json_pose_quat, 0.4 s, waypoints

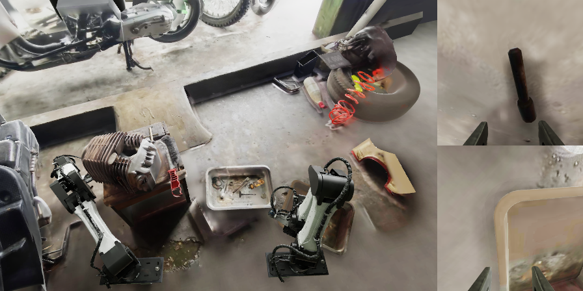R 173 -343 -240, 23 -13 -97, 84 -48 26, 37. L 398 666 -310, -2 24 -97, -64 -75 -17, 46. Camera -143 -3 865, 56 -3 -83, -4 -100 0
{"right": {"position": [0.173, -0.343, -0.240], "rotation": [0.112, 0.857, 0.499, 0.066], "gripper": 0.037}, "left": {"position": [0.398, 0.666, -0.310], "rotation": [0.111, -0.933, 0.337, 0.053], "gripper": 0.046}}

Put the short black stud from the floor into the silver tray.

{"right": {"position": [0.173, -0.343, -0.241], "gripper": 0.038}, "left": {"position": [0.382, 0.666, -0.336], "rotation": [0.093, -0.935, 0.332, 0.079], "gripper": 0.045}}
